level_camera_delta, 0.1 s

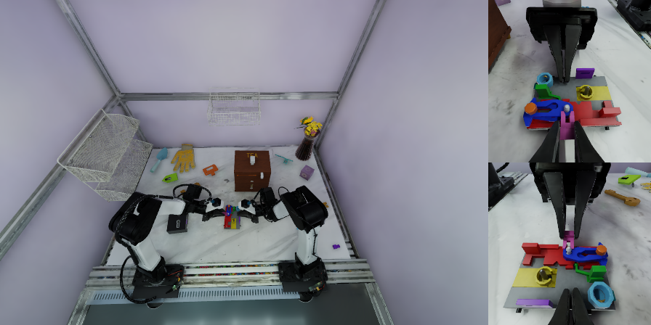R -20 880 368, -91 41 0, 0 -1 100, 2. L -107 862 365, 86 51 -2, -2 0 -100, 14. Camera 904, 0 78 63, 100 0 0

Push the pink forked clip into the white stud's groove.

R510526489492503492499 L506500501500500500493
